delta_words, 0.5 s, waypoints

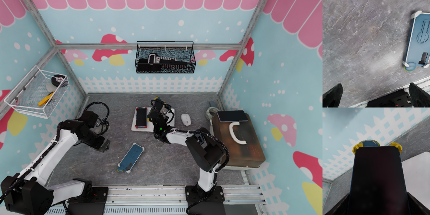R -23 737 553, -12 35 93, 81 57 -10, 79. L -330 739 331, 7 99 14, 91 -1 -42, 100. Camera 896, 0 78 63, 100 -1 0

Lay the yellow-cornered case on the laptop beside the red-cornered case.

R left 15 down 81 away 35 tipnear 17 ccw 12 tipright 33 close 11 L right 0 close 1
